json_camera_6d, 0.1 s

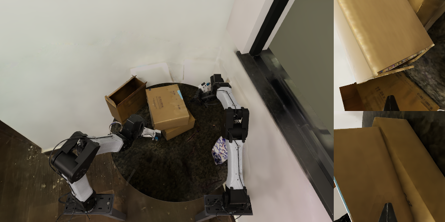R 136 -52 1156, -75 22 62, 60 60 53, 0. L -109 58 1056, 32 -32 89, -33 85 42, 0. Camera 1114, 2 -53 -85
{"right": {"position": [0.136, -0.052, 1.156], "rotation": [0.257, -0.773, 0.580, 0.604, 0.597, 0.528], "gripper": 0.000}, "left": {"position": [-0.109, 0.058, 1.056], "rotation": [0.889, 0.427, -0.167, -0.327, 0.846, 0.420], "gripper": 0.000}}

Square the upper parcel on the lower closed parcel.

{"right": {"position": [0.118, -0.047, 1.164], "rotation": [0.276, -0.781, 0.560, 0.634, 0.586, 0.505], "gripper": 0.000}, "left": {"position": [-0.098, 0.053, 1.069], "rotation": [0.892, 0.408, -0.194, -0.325, 0.878, 0.351], "gripper": 0.000}}
